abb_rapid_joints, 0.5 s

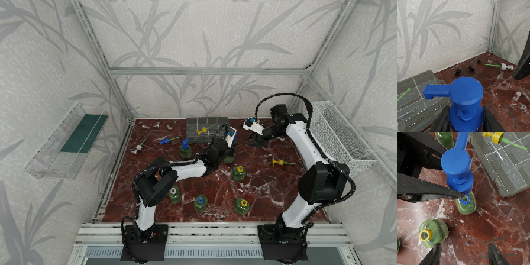R joints 3 101 96 -69 -34 -57, 372 -190 227, 21 58 -79, 91 -40 -5, 47. L joints -51 111 70 31 -15 -2, 396 -110 213, 80 -57 -18, -58 -81 0, 32. Camera -115 56 886, 64 1 -77, 1 -100 -1
T_ROB_R: MoveAbsJ [2.8,100.6,96.3,-69.2,-34.4,-57.0], vmax, fine, tool0;
T_ROB_R: g_MoveTo 46.9;
T_ROB_L: MoveAbsJ [-51.4,110.8,69.7,30.8,-15.4,-2.0], vmax, fine, tool0;
T_ROB_L: g_MoveTo 31.8;

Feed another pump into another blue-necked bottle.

T_ROB_R: g_MoveTo 46.3;
T_ROB_L: MoveAbsJ [-51.3,112.2,70.3,29.6,-15.3,-2.1], vmax, fine, tool0;
T_ROB_L: g_MoveTo 0.0;
